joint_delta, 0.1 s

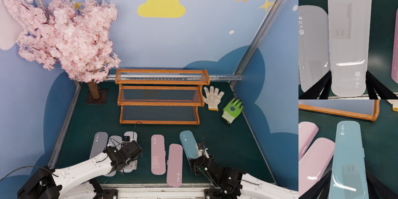R joints 57 38 11 -24 29 35, 172 -189 40, 69 16 -70, 22 -98 -1, 71. L joints -51 66 32 -43 -14 -46, 158 173 40, 34 -3 -94, -6 -100 1, 71. Camera -117 72 877, 63 -2 -78, -1 -100 2

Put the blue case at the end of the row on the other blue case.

R495501502493505497460 L500500500500500500460
